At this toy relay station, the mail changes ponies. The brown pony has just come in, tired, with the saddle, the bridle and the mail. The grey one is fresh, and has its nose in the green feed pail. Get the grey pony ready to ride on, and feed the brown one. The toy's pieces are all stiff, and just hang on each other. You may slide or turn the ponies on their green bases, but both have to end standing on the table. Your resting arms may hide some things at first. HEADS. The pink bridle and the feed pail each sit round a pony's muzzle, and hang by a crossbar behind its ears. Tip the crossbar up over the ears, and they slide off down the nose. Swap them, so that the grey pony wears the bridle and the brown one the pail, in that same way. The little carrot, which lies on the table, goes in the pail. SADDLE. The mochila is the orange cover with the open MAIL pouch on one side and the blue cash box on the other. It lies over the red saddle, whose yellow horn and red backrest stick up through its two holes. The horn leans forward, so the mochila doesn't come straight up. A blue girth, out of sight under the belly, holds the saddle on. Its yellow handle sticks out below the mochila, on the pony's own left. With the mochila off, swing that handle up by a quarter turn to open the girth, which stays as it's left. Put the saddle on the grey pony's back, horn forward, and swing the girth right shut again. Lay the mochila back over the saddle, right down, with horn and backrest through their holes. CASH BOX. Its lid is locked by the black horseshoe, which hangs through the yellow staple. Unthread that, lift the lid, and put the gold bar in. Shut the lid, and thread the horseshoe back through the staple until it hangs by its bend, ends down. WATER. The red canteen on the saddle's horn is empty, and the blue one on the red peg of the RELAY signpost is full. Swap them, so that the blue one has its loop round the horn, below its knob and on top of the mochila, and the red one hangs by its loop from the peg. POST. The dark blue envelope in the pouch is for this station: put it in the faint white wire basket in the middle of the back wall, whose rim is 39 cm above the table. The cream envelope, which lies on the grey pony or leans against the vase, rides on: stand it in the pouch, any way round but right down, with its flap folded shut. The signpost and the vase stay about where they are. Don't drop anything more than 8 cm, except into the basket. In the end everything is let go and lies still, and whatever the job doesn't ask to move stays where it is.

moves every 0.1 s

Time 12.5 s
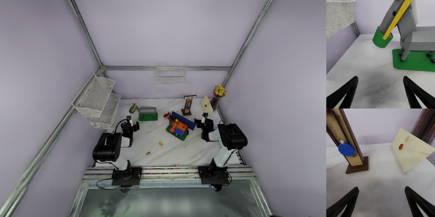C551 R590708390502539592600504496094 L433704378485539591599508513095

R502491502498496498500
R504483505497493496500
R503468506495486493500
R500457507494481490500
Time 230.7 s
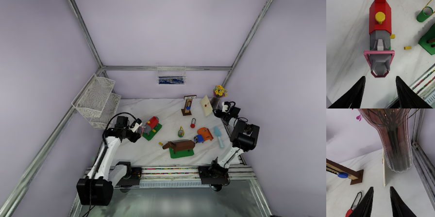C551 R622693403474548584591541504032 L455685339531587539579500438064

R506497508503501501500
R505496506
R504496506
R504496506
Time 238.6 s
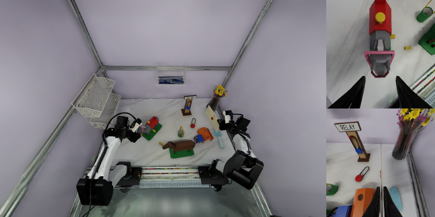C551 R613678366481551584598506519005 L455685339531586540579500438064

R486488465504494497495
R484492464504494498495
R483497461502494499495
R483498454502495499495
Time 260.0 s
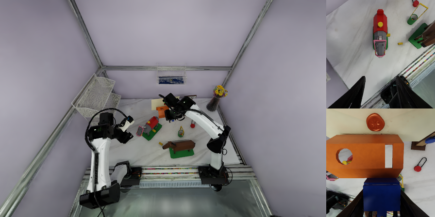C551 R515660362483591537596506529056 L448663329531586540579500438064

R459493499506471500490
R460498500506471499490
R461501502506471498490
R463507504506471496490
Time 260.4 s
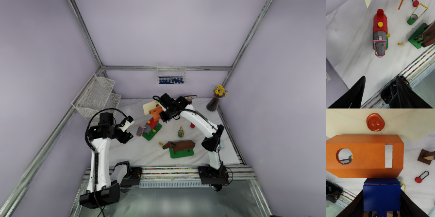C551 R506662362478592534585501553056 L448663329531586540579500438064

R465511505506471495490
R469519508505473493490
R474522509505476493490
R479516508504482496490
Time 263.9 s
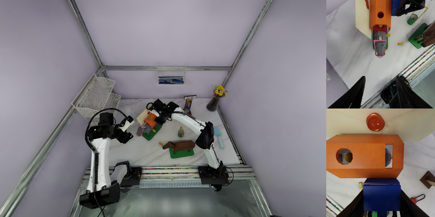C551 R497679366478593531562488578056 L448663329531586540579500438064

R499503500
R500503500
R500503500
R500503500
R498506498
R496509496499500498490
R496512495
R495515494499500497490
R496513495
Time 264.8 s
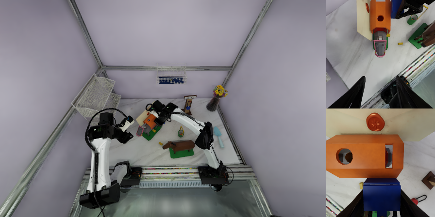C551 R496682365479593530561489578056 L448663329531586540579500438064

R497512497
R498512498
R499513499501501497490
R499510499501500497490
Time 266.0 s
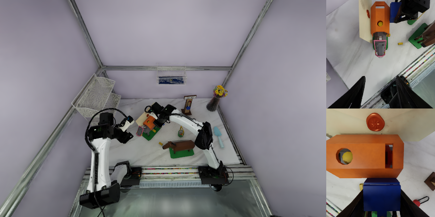C551 R495685364480593530561488579056 L448663329531586540579500438064

R502499501
R501497501
R501497500
R500497500
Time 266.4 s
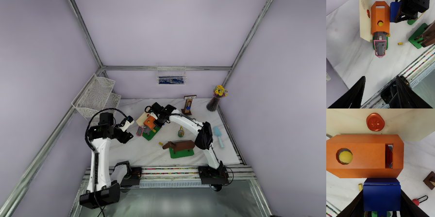C551 R495685365481593531561487578056 L448663329531586540579500438064

R500498499
R500498499
R500498499
R500498499
R500498499
R500498499
R500498499
R500498499
R500498499
R500498500
R500498500
R500498500
R500498500
R500498500
R500498500
R500497499
R499497498501501501490
R499500498502500500490
R500503499
R500506501504500498490
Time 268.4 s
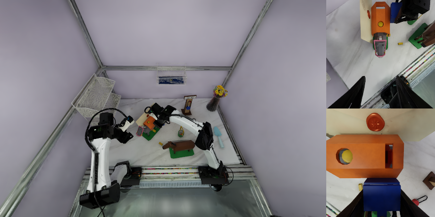C551 R495685364481593532560485578056 L447663329531586540579500438064

R501507503505500497490
R503506505507500495490
R505506507507500494490
R507507509506501494490
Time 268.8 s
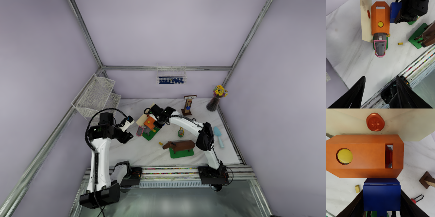C551 R496686365484592537559479578056 L447663329531586540579500438064

R507507510504501495490
R507506511503502497490
R507506509502502497490
R504508506501502498490
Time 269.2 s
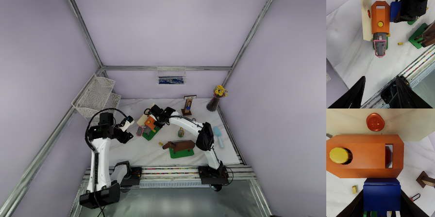C551 R497686366486591539559476577056 L447663329531586540579500438064

R501509503
R501510502
R501509504
R501507503
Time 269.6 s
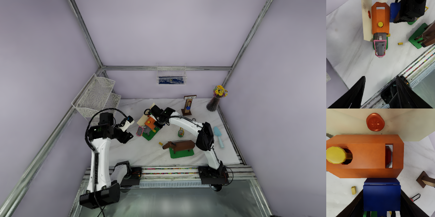C551 R497687366487591540559475577056 L447663329531586540579500438064

R501506503
R501506503
R501506503
R501506503
R501506503
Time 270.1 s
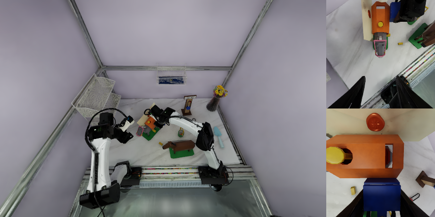C551 R497687366487591540559474576056 L447663329531586540579500438064

R501506502
R500506501
R501506501
R500505501
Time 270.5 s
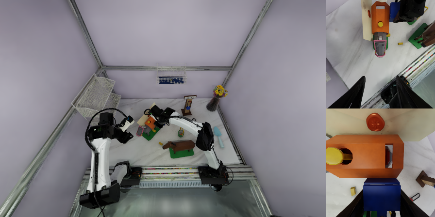C551 R497687366487591541560474576056 L447663329531586540579500438064

R500505501
R500505500
R500504500
R500502500
hold
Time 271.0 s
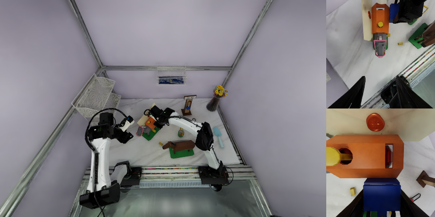C551 R497689366488591540560474576056 L447663329531586540579500438064

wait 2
R500503500498499501490
R500506500496498502490
R499509499494499504490
R499510499492499505490
R498510499491499506490
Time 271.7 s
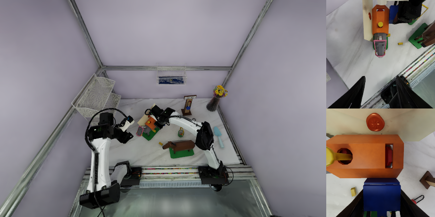C551 R497691367486592536560479577056 L447663329531586540579500438064

R497510497491499507490
R496512496490499508490
R495513495489498508490
R496514494490499507490
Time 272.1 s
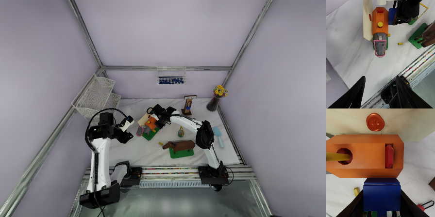C551 R497693367480594529562490578056 L447663329531586540579500438064

R495514494491499506490
R496515494491499505490
R497514495493499503490
R497509496495499502490
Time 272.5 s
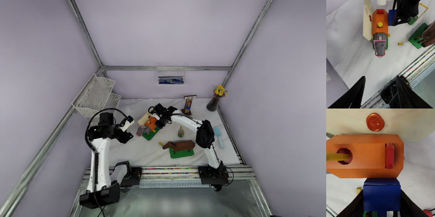C551 R497695367475594523562497578056 L447663329531586540579500438064

R498504496498498502490
R498504497
R498504497
R499504498
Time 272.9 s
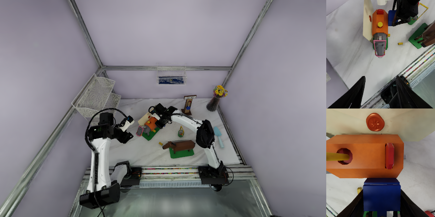C551 R496695366474594522562499578056 L447663329531586540579500438064

R499503498
R499503498
R499503498
R499503498
R500503498
R500503498
R502498497
R503494496
R502497496
R502500497
R501500497
R501500497
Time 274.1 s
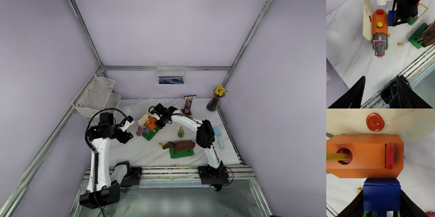C551 R496695366473594522562499578056 L447663329531586540579500438064

R502500497
R502500497
R501500497
R501500497
R502500498
R501500498
R501500497
R501500498
R501500497
R501500498
R501500498
R502500498
R501500498
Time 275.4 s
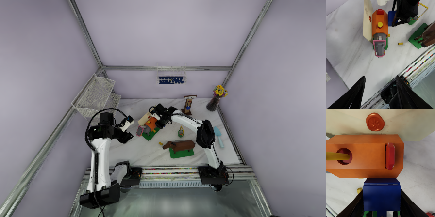C551 R496695366473594522561499579056 L447663329531586540579500438064

R502500498
R502500498
R502500498
R502500498
R502500498
R502500498
R502500498
R502500498
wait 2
R500499500500500499515
R500499500500500499515
R500499500500500499514
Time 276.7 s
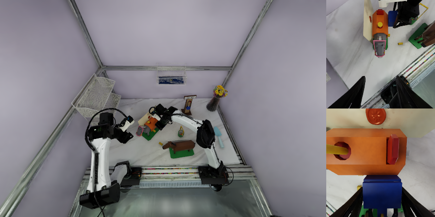C551 R498696365475595520561499580069 L447663329531586540579500438064

R496497503
R494496505502501503500
R494496505502502503500
R494496505502501503500
R494496505502501503500
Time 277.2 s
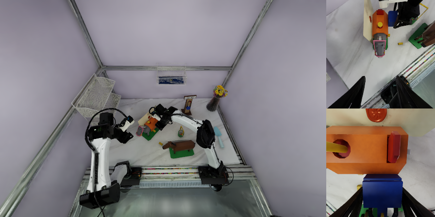C551 R498696365475595520560499580070 L447663329531586540579500438064

R495497505502501502500
R496497504
R498499502
hold
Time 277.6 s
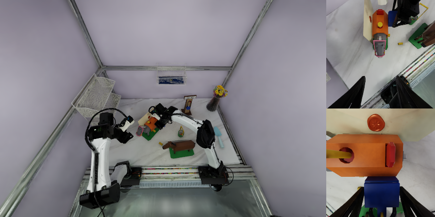C551 R497694366474594522561499579070 L447663329531586540579500438064

R500503499
R501503499
R501503499
R501503499
R501503500
R501503499
R501503500
R501503500
R501503499
R501503500
R501503500
R501503499
R501503499
R501503499
R501502499
R501502500
R501502500
hold
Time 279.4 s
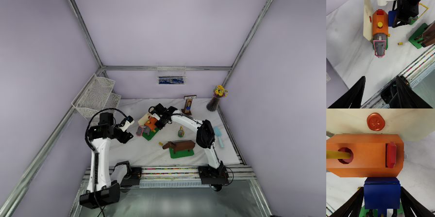C551 R496695366474594522561499579070 L447663329531586540579500438064

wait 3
R502493498
R504487496
R507476494
R509464493
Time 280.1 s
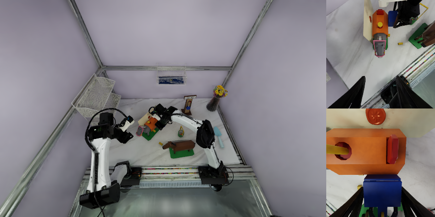C551 R498695365476595520561499579070 L447663329531586540579500438064

R510450494502501505500
R511439495504501508500
R511439496504501509500
R521445500506502513460
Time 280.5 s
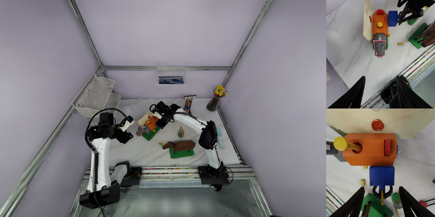C551 R500685363474594522561499579061 L447663329531586540579500438064

R532456505507503516460
R536468506506503515460
R534474511509503516478 L507499506
R528480512511501516487 L515498512499501501500
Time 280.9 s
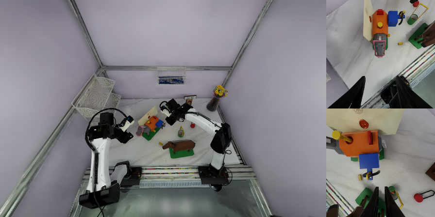C551 R514680364467591526566503575009 L449663330531586539578500437064

R529487510511500515500 L519497516
R530488512513500515500 L523496522498499501460
R529487514515501515500 L526495527497497502460
R528489512516500515500 L531494529496497503466
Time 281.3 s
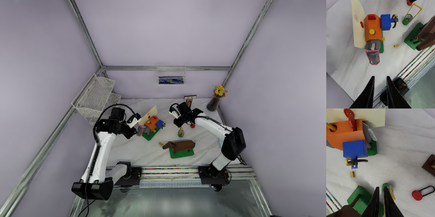C551 R528685364462587531569504572008 L458663335533589532573498432022

R526490512517500515500 L532498528496495505487
R525493512518501515500 L531502526495493507493
R525494511519501514500 L532505524495492508500
R513487511516500512500 L519503519497492506500
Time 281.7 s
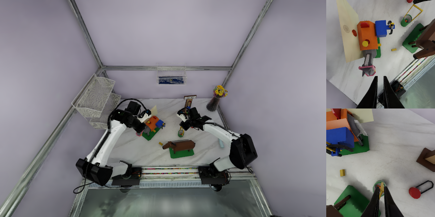C551 R540691364457581540572504569008 L471665342527593524572497431013

R501479512514498510500 L519506517497492506500
R492474512512497508500 L522508516496493507500
R492478508509497506500 L531511517494495508500
R494481504507497505500 L534516517493495508500
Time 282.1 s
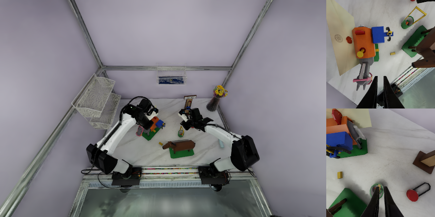C551 R540690366454577544572503569008 L481668347521596520574498432013

R495482503506498504500 L531518516493494508500
R496482503506498504500 L530517514494494508500
R496483503506498504500 L528519514495495507500
R497484504506499504500 L524520512496496506500
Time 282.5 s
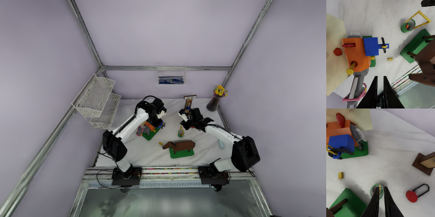C551 R540688366453575546571502570008 L493675352515598513575498433013

R497489503504499503500 L519519510496496505500
R498495501 L516514510498496503500
L511508508499497502500
L505509506500497502500
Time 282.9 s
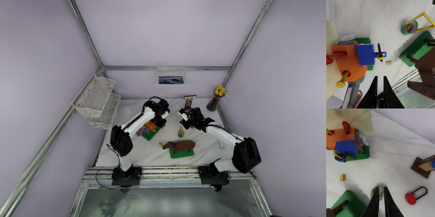C551 R539685367451573548570501571008 L498680354512599510576497435013

L502510505500498502500
L501512504
L501515503
L500517501499498503500
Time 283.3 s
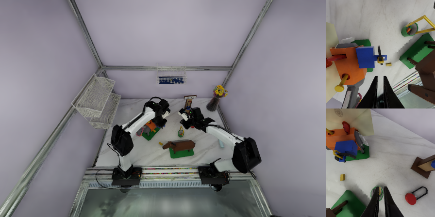C551 R539685367450573548570501571008 L499681355513599511576497435013

L500517501498498503500
L500516501498498503500
L499515501499498502500
L498513500
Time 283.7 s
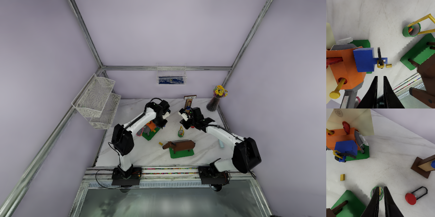C551 R539685367450573548570501571008 L499684356512599510576497435013

L498510499
L499505500
L498504500
L498505499
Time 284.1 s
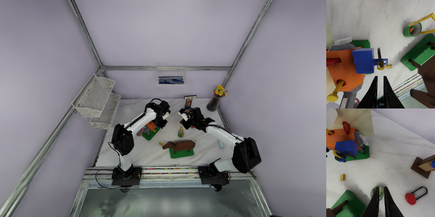C551 R539685367450573548570501571008 L500685356512599510576497436013

L498505499
L498505499
L498504499
L498503499
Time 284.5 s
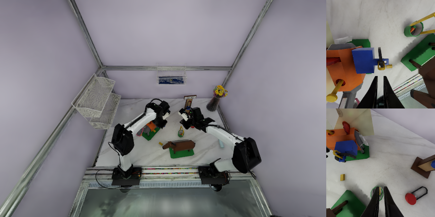C551 R539685367450573548570501571008 L499686356511599510577498437013

L499502499
L499502499
hold
hold
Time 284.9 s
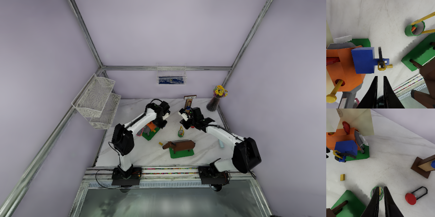C551 R539685367450573548570501571008 L499686356510599510577498437013

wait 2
L501496498502498500500
L503493495503495499500
L503496496504492499500
L503497499506490498500
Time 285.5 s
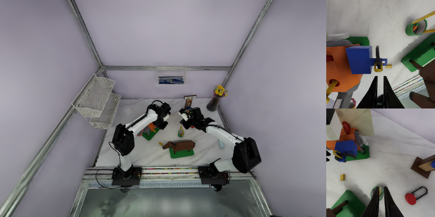C551 R539685367450573548570501571008 L500688354508599510580499439013

L501497502507488497500
L501492504508490496500
L502487505507493496500
L502485505507496496500
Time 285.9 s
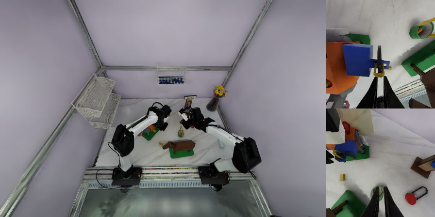C551 R539685367451573548571501571008 L500691354507599513584501446013

L501485504506497496500
L501485503505498497500
L500486502504499497500
L501487502504500497500
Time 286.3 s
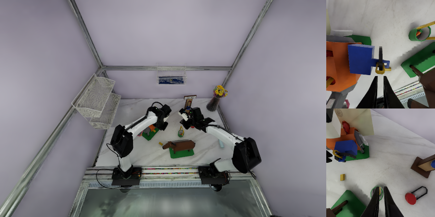C551 R539685367451573548571501571008 L500689354508598516585501448013

L501491502503500498500
L501496502
hold
hold
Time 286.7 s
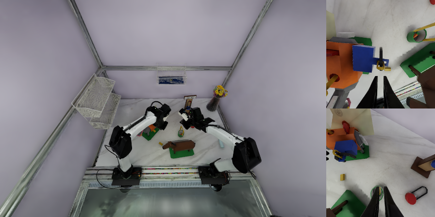C551 R539686367451573548571501571008 L500687354510598518585501448013

hold
L501509502499500500500
L501515503498499500500
L500520504
L499520502497499501500
